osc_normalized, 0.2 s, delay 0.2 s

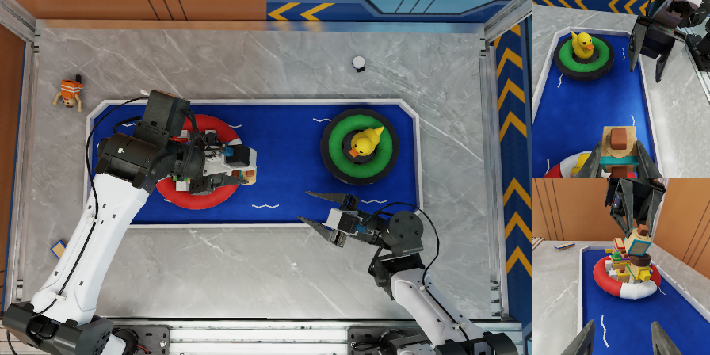R 313 -98 142, 33 94 -10, 94 -32 11, 49. L 374 32 194, -10 -79 -61, -99 4 11, 31. Camera 301 -10 860, 10 -1 -100, 1 -100 1

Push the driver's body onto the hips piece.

[0.004, 0.000, 0.000, 0.000, -0.001, 0.000, -0.04, -0.082, -0.052, -0.099, -0.056, -0.046, -0.073, 1.00]
